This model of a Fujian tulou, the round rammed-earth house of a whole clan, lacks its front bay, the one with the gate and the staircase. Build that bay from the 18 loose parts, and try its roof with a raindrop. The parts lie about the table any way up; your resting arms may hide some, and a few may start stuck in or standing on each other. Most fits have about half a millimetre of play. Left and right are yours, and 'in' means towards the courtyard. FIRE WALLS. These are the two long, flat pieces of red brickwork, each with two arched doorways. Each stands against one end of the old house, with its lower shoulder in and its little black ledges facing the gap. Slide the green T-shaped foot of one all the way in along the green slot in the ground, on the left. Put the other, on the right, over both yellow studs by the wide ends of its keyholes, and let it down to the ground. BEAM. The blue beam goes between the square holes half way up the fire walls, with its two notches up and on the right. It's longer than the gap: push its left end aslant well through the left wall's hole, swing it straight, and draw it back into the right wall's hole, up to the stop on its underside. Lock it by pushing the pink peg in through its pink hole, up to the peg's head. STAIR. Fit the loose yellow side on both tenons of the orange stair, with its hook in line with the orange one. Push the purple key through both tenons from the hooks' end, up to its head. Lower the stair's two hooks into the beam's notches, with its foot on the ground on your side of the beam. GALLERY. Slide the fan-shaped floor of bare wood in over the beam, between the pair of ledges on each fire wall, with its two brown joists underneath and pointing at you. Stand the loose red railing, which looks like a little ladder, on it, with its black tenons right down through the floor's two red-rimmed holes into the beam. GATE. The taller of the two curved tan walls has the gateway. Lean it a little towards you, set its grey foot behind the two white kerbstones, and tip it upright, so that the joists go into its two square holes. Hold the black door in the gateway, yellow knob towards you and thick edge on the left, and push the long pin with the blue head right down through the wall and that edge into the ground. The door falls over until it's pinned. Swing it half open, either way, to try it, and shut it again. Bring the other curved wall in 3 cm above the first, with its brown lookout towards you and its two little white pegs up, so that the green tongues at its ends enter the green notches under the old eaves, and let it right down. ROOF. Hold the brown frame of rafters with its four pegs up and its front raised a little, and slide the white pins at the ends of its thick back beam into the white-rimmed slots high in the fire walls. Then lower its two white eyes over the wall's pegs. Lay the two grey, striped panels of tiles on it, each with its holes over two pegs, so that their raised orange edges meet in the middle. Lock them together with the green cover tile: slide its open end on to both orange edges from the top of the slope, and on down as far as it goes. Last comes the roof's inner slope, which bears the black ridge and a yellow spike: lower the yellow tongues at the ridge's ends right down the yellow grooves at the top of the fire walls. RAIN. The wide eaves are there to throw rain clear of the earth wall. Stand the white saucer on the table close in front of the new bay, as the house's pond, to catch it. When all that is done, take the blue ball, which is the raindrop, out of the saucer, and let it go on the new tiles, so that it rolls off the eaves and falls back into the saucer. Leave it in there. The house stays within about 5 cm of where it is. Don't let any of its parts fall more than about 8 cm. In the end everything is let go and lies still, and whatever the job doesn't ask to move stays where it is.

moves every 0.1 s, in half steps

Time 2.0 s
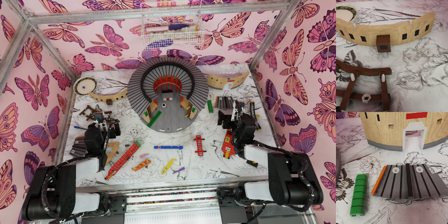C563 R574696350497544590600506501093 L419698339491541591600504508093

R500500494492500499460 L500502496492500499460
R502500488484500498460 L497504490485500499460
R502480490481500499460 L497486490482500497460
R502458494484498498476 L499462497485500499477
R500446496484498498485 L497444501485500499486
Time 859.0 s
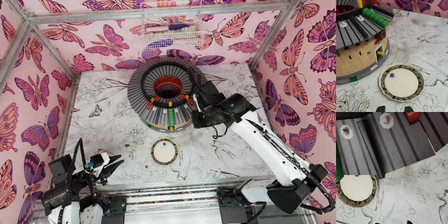C563 R528662320477594524595517524022 L453665285580527554556501417017

R537472452512452541500
R524476458512458537500
R521472456520458537500
R516474452528456540500
R520482441531454542500
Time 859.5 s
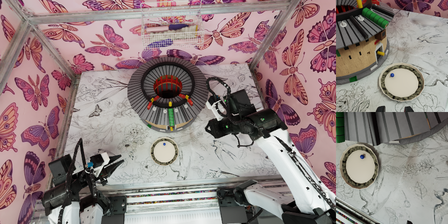C563 R539662312458588524586530541022 L453665285580527554556501417017

R520474441540454543500
R506474445546452543500
R497478445551454540500
R491482450554456537500
R488482453558458534500
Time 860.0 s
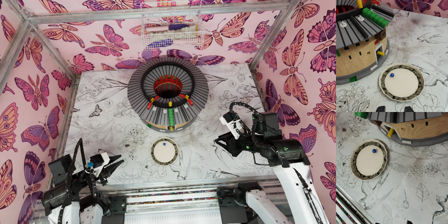C563 R546663301439572533572533561022 L453665285580527554556501417017

R486482458561460531500
R483484460562462529500
R482486461563464526500
R481486465562468523500
R479482475551472519500
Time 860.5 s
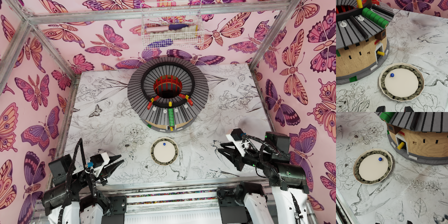C563 R547665294428555544561518577022 L453665285580527554556501417017

R481484482543478516500
R484484485537482514500
R487490484536486513500
R488488487530488511500
R488490487530488511500
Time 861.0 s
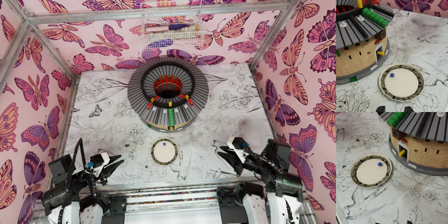C563 R547667292426546548558508581022 L453665285580527554556501417017

R488492487530488511500
R488494487530488511500
R487488489526488510500
R486482491522488510500
R488480493518490509500
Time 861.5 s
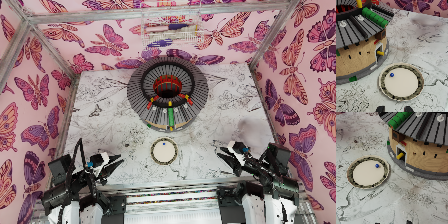C563 R547669292425542551557502582022 L453665285580527554556501417017

R488482493515490510500
R488484493514490509500
R488484493514490509500
R488484493510492508500
R491486495508494507500
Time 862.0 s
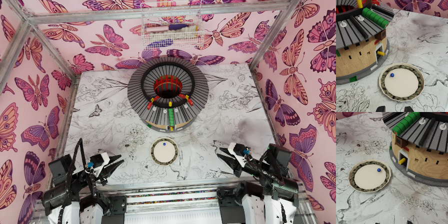C563 R546667291422538550554499584022 L453665285580527554556501417017

R495492496505496504500
R496498499
hold
hold
hold
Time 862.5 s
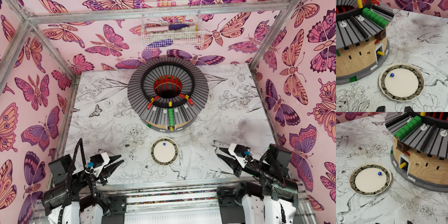C563 R546666291421535550553498585022 L453665285580527554556501417017

hold
hold
hold
hold
hold
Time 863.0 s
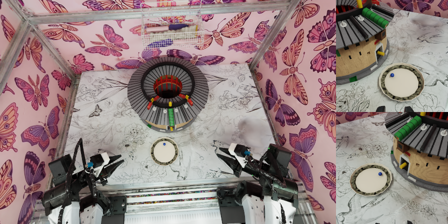C563 R546666291421535550553499585022 L453665285580527554556501417017

hold
hold
hold
hold
hold
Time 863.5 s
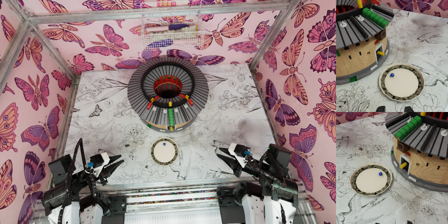C563 R546666291421535550553499585022 L453665285580527554556501417017

hold
hold
hold
hold
hold
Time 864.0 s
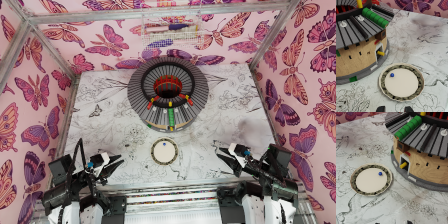C563 R546666291421535550553499585022 L453665285580527554556501417017

done
